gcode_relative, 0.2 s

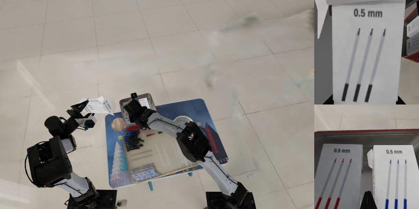R 446 137 45, 67 20 -71, 29 -96 1, 0. L 379 348 187, 84 -54 -2, -22 -31 -93, 62. Camera -124 13 966, 56 1 -83, 2 -100 0

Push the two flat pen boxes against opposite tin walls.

T1 G91 G1 X0.0 Y-0.8 Z0.6
T2 G91 G1 X0.0 Y0.0 Z0.0 A0.0 B0.0 C0.0 S20.8
